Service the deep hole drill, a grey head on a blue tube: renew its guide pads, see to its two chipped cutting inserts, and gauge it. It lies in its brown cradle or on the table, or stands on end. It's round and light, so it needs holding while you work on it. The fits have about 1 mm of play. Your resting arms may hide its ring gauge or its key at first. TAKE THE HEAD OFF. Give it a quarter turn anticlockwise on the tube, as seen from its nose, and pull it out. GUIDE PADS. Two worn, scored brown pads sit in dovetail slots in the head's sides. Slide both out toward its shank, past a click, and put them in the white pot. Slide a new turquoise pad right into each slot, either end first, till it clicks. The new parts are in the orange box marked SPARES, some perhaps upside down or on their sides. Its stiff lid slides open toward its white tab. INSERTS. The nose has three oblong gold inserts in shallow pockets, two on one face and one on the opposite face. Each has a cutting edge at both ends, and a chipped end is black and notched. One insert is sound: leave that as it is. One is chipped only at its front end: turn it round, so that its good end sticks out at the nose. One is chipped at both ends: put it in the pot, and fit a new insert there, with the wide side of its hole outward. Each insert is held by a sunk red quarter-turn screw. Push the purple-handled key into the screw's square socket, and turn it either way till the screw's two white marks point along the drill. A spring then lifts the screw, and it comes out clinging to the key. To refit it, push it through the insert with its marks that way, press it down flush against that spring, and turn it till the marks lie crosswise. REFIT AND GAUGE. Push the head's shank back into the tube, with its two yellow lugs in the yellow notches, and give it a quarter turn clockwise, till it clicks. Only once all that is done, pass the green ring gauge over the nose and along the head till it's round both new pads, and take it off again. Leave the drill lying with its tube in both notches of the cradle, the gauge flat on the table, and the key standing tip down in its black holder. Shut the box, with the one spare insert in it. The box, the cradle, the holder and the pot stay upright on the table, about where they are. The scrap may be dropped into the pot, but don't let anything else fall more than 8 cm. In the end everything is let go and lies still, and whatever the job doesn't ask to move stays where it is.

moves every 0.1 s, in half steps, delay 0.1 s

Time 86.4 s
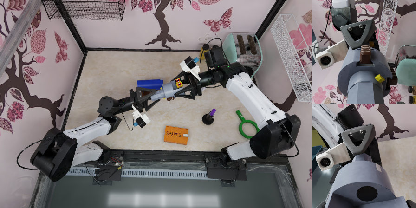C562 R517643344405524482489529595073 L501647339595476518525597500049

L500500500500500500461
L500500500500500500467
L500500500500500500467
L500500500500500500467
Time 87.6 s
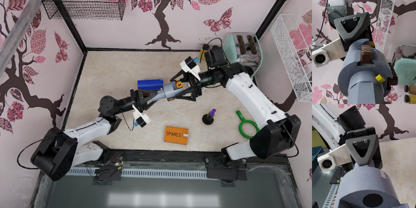C562 R517643344404523482488528595093 L502649340596478519523597497034

L495480492508500495490
L495480492508500495490
R508500503 L495480492508500495490
R516498503 L495482492508500495490
R534492506 L496484494508500495490
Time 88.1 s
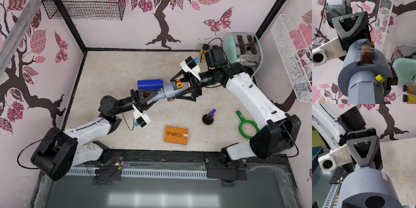C562 R518643344404523482489528595094 L501648340596478519523597498034

R548490509 L498490496
R550494505494504496500
R546502495486506495500
R531508488478514493500 L494510502492502501490
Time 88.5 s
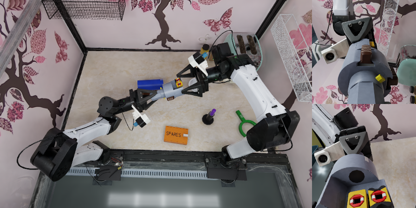C562 R525641348404524486492526596094 L501646339595475518525597501034

R517510491473522490500 L486514501486502501490
R505512490467532488500 L472526502472502498490
R498514496465538484500 L458534503462500496490
R495514510465544482500 L453540507452500493490
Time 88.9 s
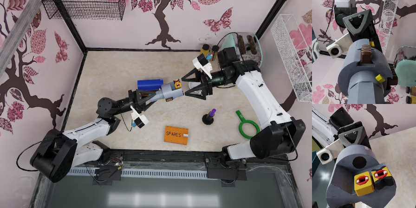C562 R528642346404526493503538592094 L499648339595476519526597496034

R493518520463546482500 L455538507446500492490
R492524526461548481500 L464538504445502490490
R494524526463550482500 L468538504443502490490
R496524524463552482500 L476544504441502490490
